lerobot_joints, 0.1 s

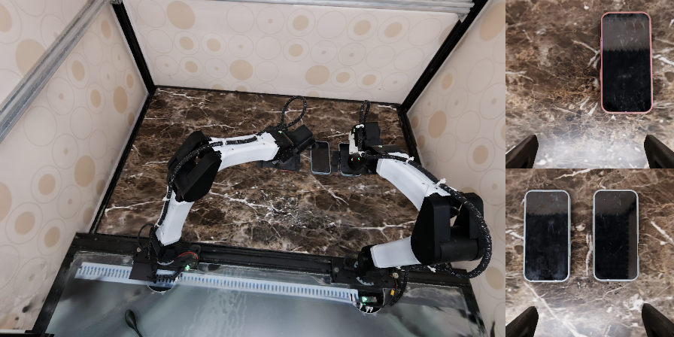R joints 11 81 52 -33 6 9, 333 -257 102, 48 0 -88, 1 -100 1, 94. L joints -51 118 93 -48 -22 -48, 330 -16 87, 46 2 -89, 0 -100 -2, 94. Camera -194 33 858, 53 4 -84, 9 -100 2
{"right_j1.pos": 10.9, "right_j2.pos": 80.7, "right_j3.pos": 51.8, "right_j4.pos": -32.6, "right_j5.pos": 5.8, "right_j6.pos": 8.9, "right_grip.pos": 99, "left_j1.pos": -51.2, "left_j2.pos": 117.9, "left_j3.pos": 92.7, "left_j4.pos": -48.2, "left_j5.pos": -22.1, "left_j6.pos": -48.2, "left_grip.pos": 99}

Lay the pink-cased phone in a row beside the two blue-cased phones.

{"right_j1.pos": 10.9, "right_j2.pos": 80.7, "right_j3.pos": 51.8, "right_j4.pos": -32.6, "right_j5.pos": 5.8, "right_j6.pos": 8.9, "right_grip.pos": 100, "left_j1.pos": -51.8, "left_j2.pos": 115.4, "left_j3.pos": 92.7, "left_j4.pos": -50.3, "left_j5.pos": -23.6, "left_j6.pos": -49.4, "left_grip.pos": 100}
